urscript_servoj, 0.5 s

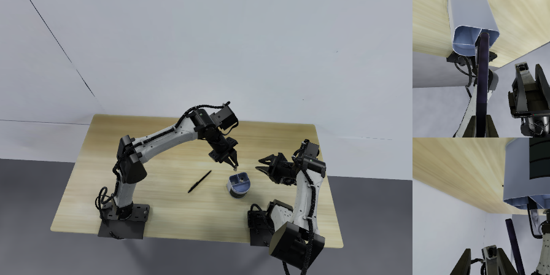R joints -21 53 43 -71 -51 95, 179 -238 176, 38 69 -62, -91 41 -9, 28. L joints -57 116 114 -68 40 -103, 151 -130 230, -40 -58 -71, 66 -72 21, 10. Camera -175 -37 979, 50 2 -86, 5 -100 1
servoj([-0.3713, 0.9168, 0.7490, -1.2340, -0.8921, 1.6648]) # right
rq_move(179) # right
servoj([-1.0035, 2.0163, 1.9968, -1.1839, 0.7029, -1.8000]) # left
rq_move(228) # left

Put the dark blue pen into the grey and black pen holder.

servoj([-1.0403, 2.0320, 2.0395, -1.2196, 0.7178, -1.9193]) # left
rq_move(255) # left
